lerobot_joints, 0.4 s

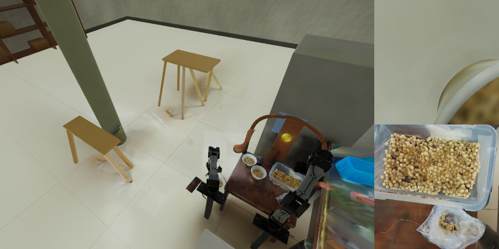R joints -12 78 98 -84 -7 -12, 277 -248 311, 44 3 -90, 4 -100 -1, 92. L joints 26 187 100 -6 19 46, 335 313 -372, 10 -30 -95, -34 -90 25, 4. Camera -623 10 1265, 61 41 -67, 55 -83 0
{"right_j1.pos": -11.8, "right_j2.pos": 78.0, "right_j3.pos": 97.6, "right_j4.pos": -84.4, "right_j5.pos": -6.7, "right_j6.pos": -12.4, "right_grip.pos": 100, "left_j1.pos": 26.2, "left_j2.pos": 186.5, "left_j3.pos": 99.9, "left_j4.pos": -5.9, "left_j5.pos": 18.5, "left_j6.pos": 45.7, "left_grip.pos": 5}

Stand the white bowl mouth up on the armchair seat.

{"right_j1.pos": -11.8, "right_j2.pos": 78.0, "right_j3.pos": 97.6, "right_j4.pos": -84.4, "right_j5.pos": -6.7, "right_j6.pos": -12.4, "right_grip.pos": 100, "left_j1.pos": 26.1, "left_j2.pos": 180.7, "left_j3.pos": 94.6, "left_j4.pos": -5.0, "left_j5.pos": 20.1, "left_j6.pos": 45.5, "left_grip.pos": 0}
